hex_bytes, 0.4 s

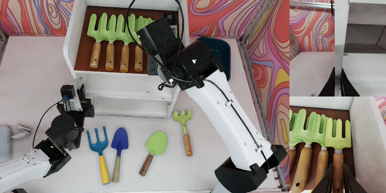R 84 523 392, 6 73 68, 100 -6 -3, 23. L -177 658 364, 3 5 100, 100 0 -3, 12. Camera 867, 4 89 46, 100 -5 0

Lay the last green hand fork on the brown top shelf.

7E0808832806807804C7A7F67E57FE81D8007FFEAD
